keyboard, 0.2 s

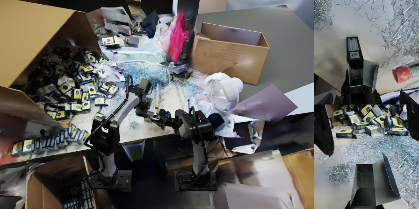R -17 925 447, -94 15 29, 30 2 95, 22. L -49 855 463, 20 97 13, 27 -18 95, 72. Camera 978, 1 86 51, 100 -1 0

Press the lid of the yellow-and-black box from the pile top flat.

R> x3 L> f6
